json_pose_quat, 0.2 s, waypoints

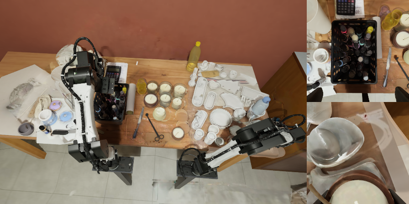R 193 -600 39, 44 -17 -88, -34 -94 1, 72. L 276 265 314, 47 0 -88, 0 -100 0, 94. Camera -191 6 968, 52 2 -85, 6 -100 1
{"right": {"position": [0.193, -0.600, 0.039], "rotation": [0.048, 0.955, -0.168, 0.239], "gripper": 0.072}, "left": {"position": [0.276, 0.265, 0.314], "rotation": [0.001, -0.971, 0.000, -0.241], "gripper": 0.094}}

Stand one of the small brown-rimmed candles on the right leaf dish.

{"right": {"position": [0.188, -0.594, 0.027], "rotation": [0.038, 0.959, -0.175, 0.220], "gripper": 0.094}}
